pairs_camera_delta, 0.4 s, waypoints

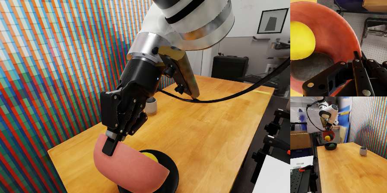R -60 90 249, -37 89 -26, -44 -41 -80, 5. Camera 424, -8 -90 -44

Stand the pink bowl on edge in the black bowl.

position x=+14 y=+2 z=+21 rotation rx=-11.1 ry=-2.9 rz=+6.9 grip=-5
